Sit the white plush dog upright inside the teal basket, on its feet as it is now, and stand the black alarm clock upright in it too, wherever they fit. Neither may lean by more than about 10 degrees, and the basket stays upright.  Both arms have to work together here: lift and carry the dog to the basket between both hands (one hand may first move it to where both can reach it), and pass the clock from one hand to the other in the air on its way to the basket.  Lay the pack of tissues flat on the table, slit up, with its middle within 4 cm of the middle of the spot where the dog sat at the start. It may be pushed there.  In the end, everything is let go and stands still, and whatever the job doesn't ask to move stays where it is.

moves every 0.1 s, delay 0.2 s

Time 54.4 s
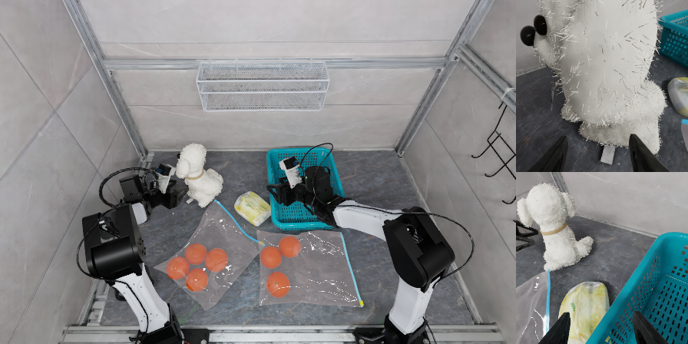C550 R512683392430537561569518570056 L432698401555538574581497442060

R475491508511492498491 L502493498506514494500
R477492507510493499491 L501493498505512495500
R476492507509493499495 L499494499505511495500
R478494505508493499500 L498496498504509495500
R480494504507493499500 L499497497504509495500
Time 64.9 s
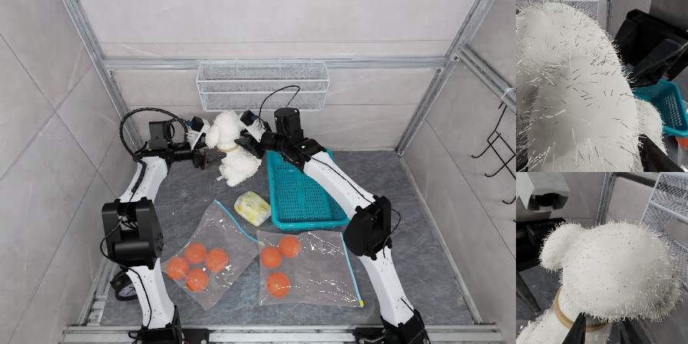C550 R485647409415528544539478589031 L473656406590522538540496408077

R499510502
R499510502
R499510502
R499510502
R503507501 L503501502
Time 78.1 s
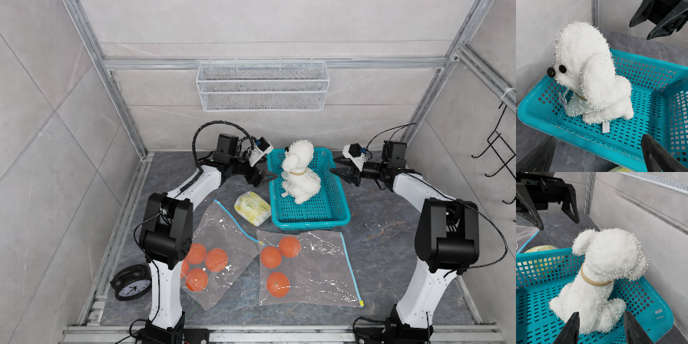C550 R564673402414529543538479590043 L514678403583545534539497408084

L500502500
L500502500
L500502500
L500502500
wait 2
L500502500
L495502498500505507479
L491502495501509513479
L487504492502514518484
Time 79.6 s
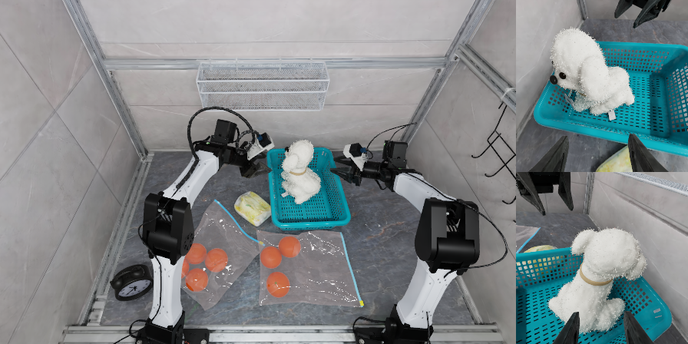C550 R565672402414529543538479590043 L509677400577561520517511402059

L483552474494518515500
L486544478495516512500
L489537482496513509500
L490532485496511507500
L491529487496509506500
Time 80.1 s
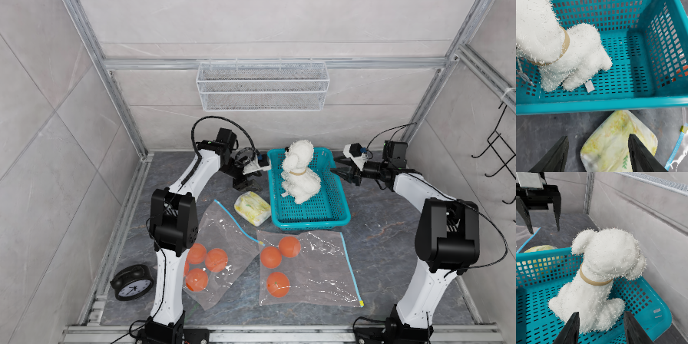C550 R565672402414529543538479590043 L504691392570571505497510401059

L492528488495508505500
L493528489495506505500
L493527489494505505500
L493526489494505505500
L493527488493505505500
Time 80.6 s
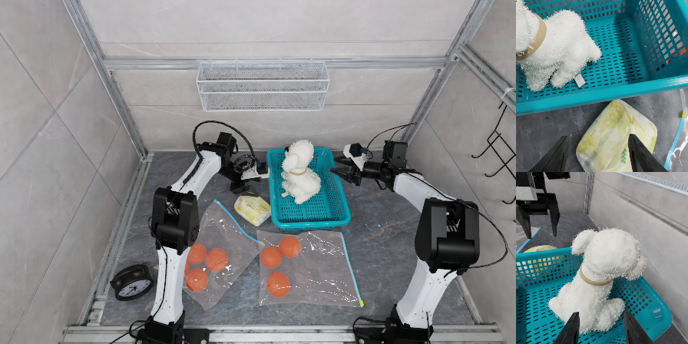C550 R565672402414529543538479590043 L503694391568573501489512401059

L493528488493504504500
L494524489493503504500
L495521490493502503500
L496518492493501503500
L496518492493501503500
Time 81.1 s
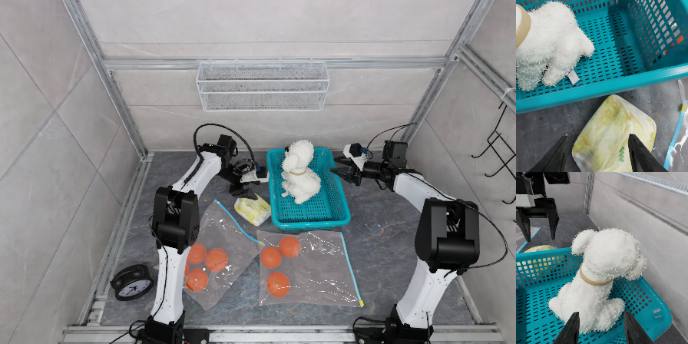C550 R565672402414529543538479590043 L502697390567574499485512402059

L496518492493501503500
L496518492493501503500
L496516493494501503500
L497509495496500502500
L499502498
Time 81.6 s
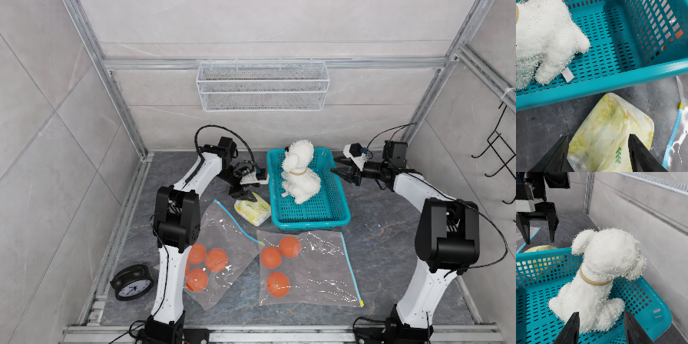C550 R565672402414529543538479590043 L501701388565576495484507401059

hold
hold
L500498501
L500498501
L500498501
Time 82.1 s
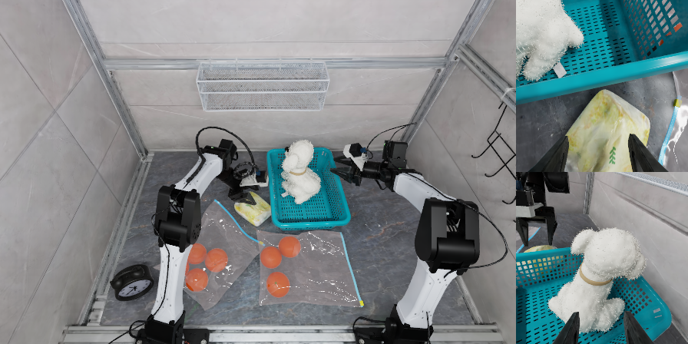C550 R565673402414529543538479590043 L501702387564576493484505401059

L501498501
L501498501
L500498501
L500498501
L500498501
L508508499499501500500
L516517497497502500500
L522526496495503501500
L526533495494503501500
L525532495495503501500
L521527496496502501500
L515521499
L513518501
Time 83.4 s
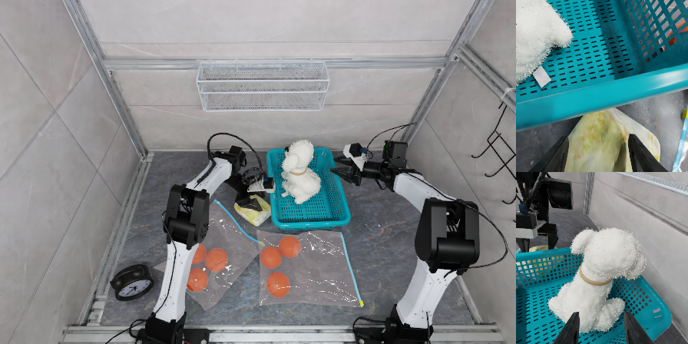C550 R565673402414529543538479590043 L508713385563577486480498402059

L500514507500498500500
L489514512500497500500
L478514518499494500500
L470513523499491500500
L462514528499487501500
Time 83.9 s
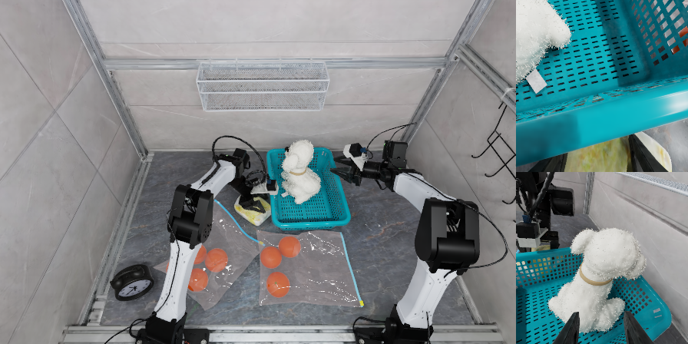C550 R565673402414529543538479590043 L508714387564576487482499402059

L461515528499486501500
L472515522499489502500
L473515522499489502500
L470516524499488503500
L473516521499489503500
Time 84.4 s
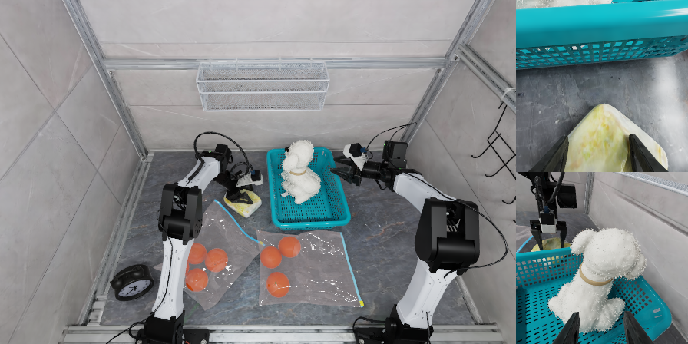C550 R565673402414529543538479590043 L495714397566575497497499400059

L467517525499487503500
L464517526498486503500
L470517522498488503500
L466518522498487504500
L463518522498486504500
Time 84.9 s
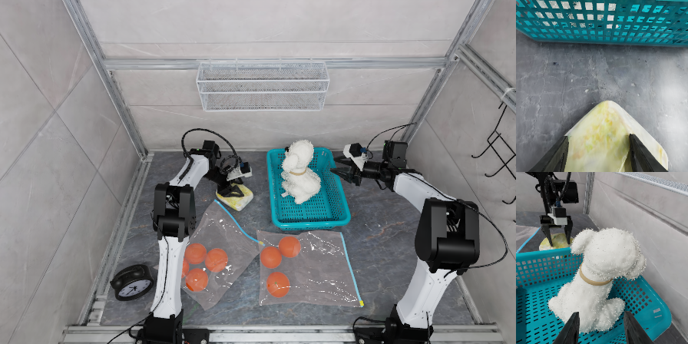C550 R565673402414529543538479590043 L484713407566574508513499401059

L468518519498488504500
L464519519498487504500
L465519517498487504500
L466519516498487504500
L474519512498490504500
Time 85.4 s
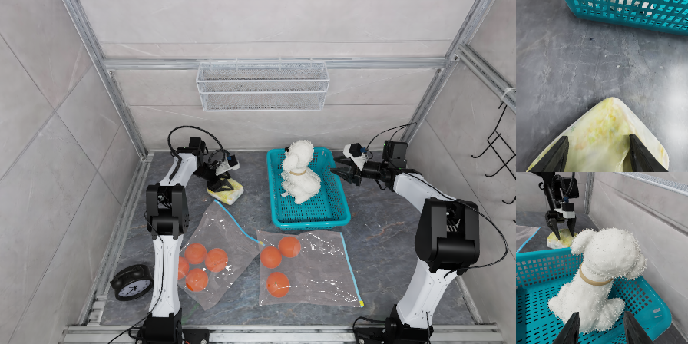C550 R565673402414529543538479590043 L474713413565574516526499403059

L476520510498492504500
L478520508498493504500
L478520508498493504500
L478520507498493504500
L479520506498494504500
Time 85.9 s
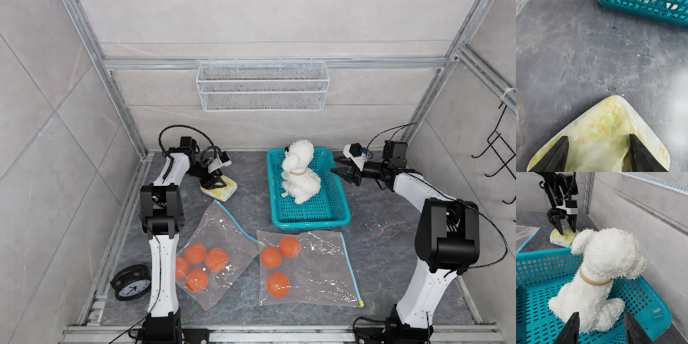C550 R565673402414529543538479590043 L467713416563574522534499406059

L481520505498494504500
L482520505498495504500
L482520504497495504500
L483520504497495504500
L486520503497496503500
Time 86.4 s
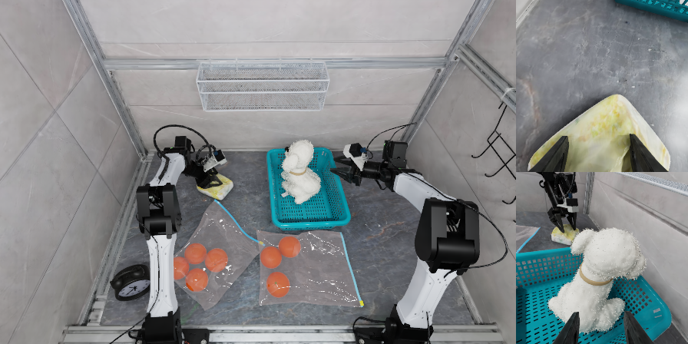C550 R565673402414529543538479590043 L462713418562574525539499408059

L489520501497497503500
L491520500497497503500
L491520500497498503500
L491520500497498503500
L492520500497498503500
L492519500497498503500
L493518500498498504500
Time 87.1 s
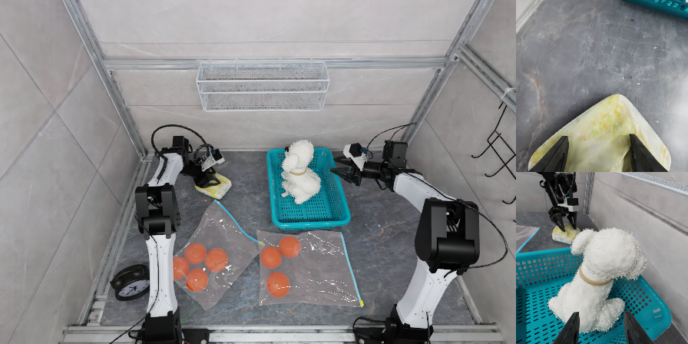C550 R565673402414529543538479590043 L461713419562574526540499408059

L493517500498498504500
L493515499498498504500
L493514499498499504500
L494513499498499504500
L494513499498499504500
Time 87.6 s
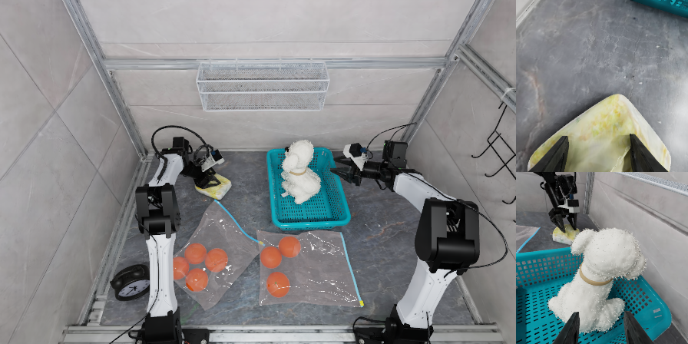C550 R565673402414529543538479590043 L461715419562574526541498409059

L494513499498499504500
L494512499499499504500
L494512499499499504500
L494513499499499504500
L494513499498499504500
L494512499498499504500
L494512499499499504500
L494512499499499504500
L499497501499498506500
L504482502499497508500
L517481504500495515500
L533482505501494520500
L544488505502494521500
L551493507504494522500
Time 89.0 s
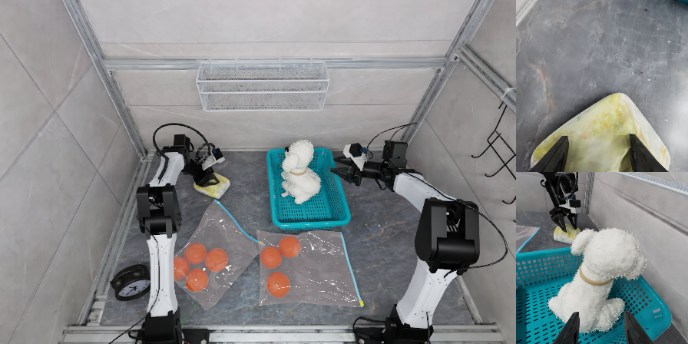C550 R565673402414529543538479590043 L460715420551582528547501412059

L540500506505495519500
L524505506505494514500
L510505505504495507500
L502502506504496502500
L501493502504498498500
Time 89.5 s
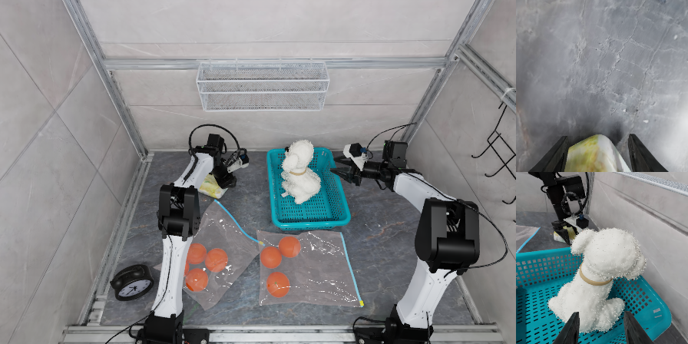C550 R565673402414529543538479590043 L473722421525592530548515413059

L498493496503500497500
L492493492502501497500
L487494489
L484493489
L484493487
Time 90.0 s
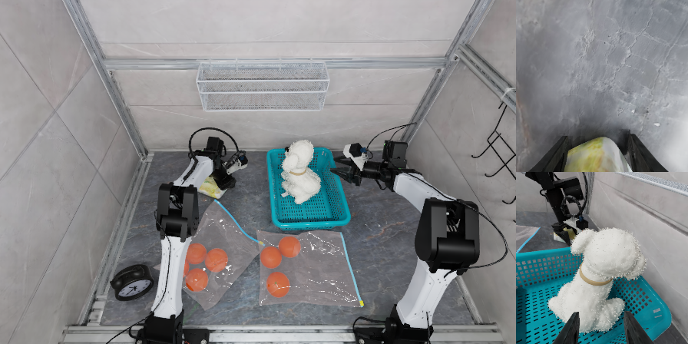C550 R565673402414529543538479590043 L471722421527590535550518415059

L486494485
L488494484498502502500
L489494483497502502500
L489494483497502502500
L489494482496502501500
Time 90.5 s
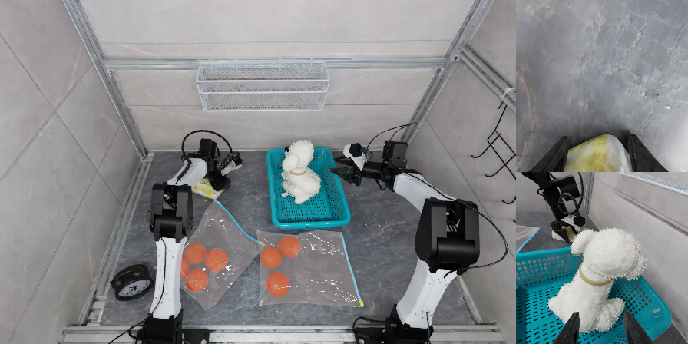C550 R565673402414529543538479590043 L467722421527589538551520416058

L491494482496502501500
L494494483496502501500
L497494484496502501500
L499494485496502501500
L499494485496502501500
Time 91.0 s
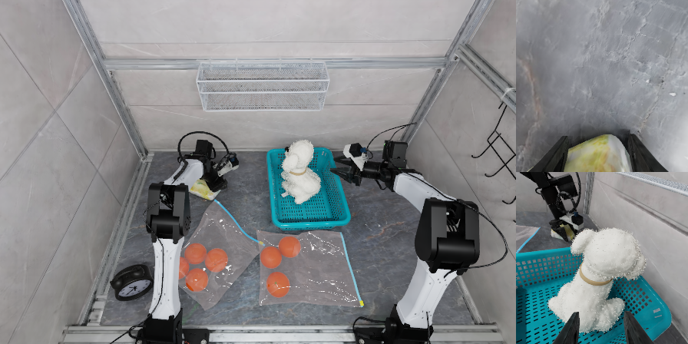C550 R565673402414529543538479590043 L465722420527588538551520417058

L499494484496502501500
L500494486496502501500
L503494489496502500500
L505494493498502499500
L507494496499502498500
